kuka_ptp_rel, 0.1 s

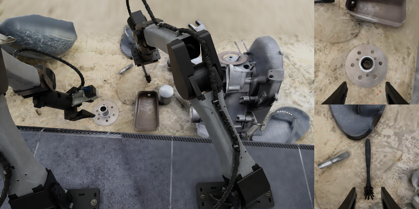R joints 25 159 127 -44 2 9, 516 2 72, 24 7 -97, 27 -96 0, 40. L joints 15 131 58 -23 39 97, 319 205 69, 9 -63 -77, -99 -16 1, 59. Camera 5 -4 775, 41 -5 -91, -5 -100 3

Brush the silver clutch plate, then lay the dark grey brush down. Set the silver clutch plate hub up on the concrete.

R: PTP_REL {A1 -0.01, A2 1.43, A3 1.29, A4 0.00, A5 -0.03, A6 -0.14}
R: GRIP(38.8)
L: PTP_REL {A1 -0.80, A2 0.91, A3 0.01, A4 1.30, A5 0.03, A6 -0.79}
L: GRIP(56.9)
